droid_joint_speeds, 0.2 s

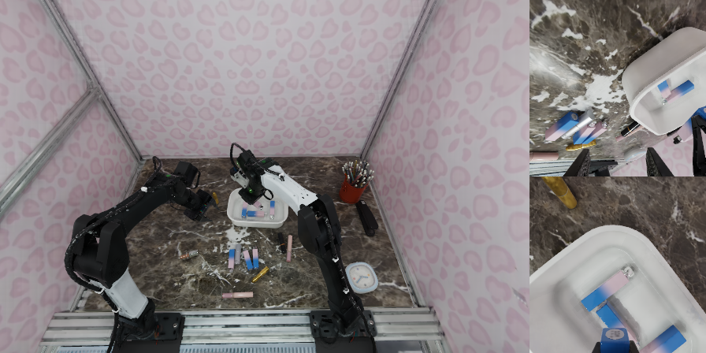R joints 34 128 117 -61 -3 -13, 416 -9 111, 21 22 -95, 74 -68 1, 19. L joints -17 100 78 -54 27 -73, 336 126 130, 7 -51 -86, 79 -50 36, 45. Camera -115 -56 885, 64 -1 -77, -1 -100 1

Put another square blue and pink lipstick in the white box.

[-0.19, 0.28, 0.12, 0.00, -0.27, -0.83, 1.00, -0.39, -0.41, -0.58, 0.44, -0.27, 0.17, 0.52]
